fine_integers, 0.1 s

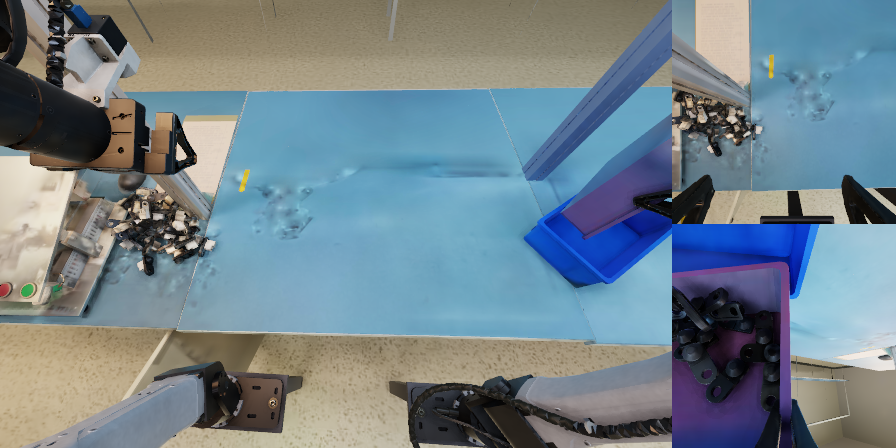R 300 -436 218, 53 43 -73, -63 77 0, 7. L 276 251 320, 48 0 -88, -1 -100 -1, 93. Camera 55 3 566, 48 5 -88, 5 -100 -3
30015,-43643,21778,-8129,22739,3171,706,27602,25126,31961,-30380,112,-7789,9320

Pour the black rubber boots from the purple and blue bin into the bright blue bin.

29869,-44024,21810,-6196,20856,3957,0,27597,25125,31962,-30383,109,-7788,9320
